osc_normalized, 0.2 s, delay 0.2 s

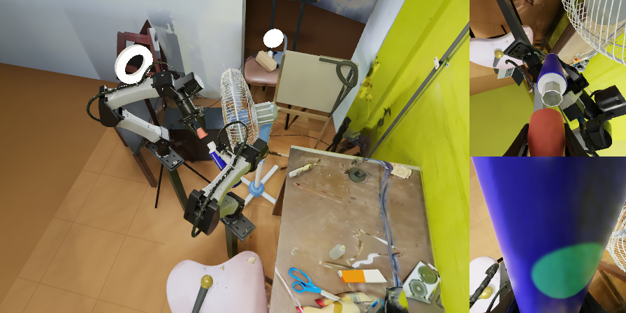R 91 -124 154, -7 53 -84, 100 0 -8, 49. L 97 28 264, -10 -79 -61, 78 -44 44, 34. Camera -278 -524 1127, 38 37 -85, 70 -71 0

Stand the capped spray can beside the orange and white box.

[0.000, 0.000, 0.000, -0.004, -0.001, 0.006, 0.86, 0.001, -0.002, 0.000, -0.001, 0.003, -0.002, 1.00]
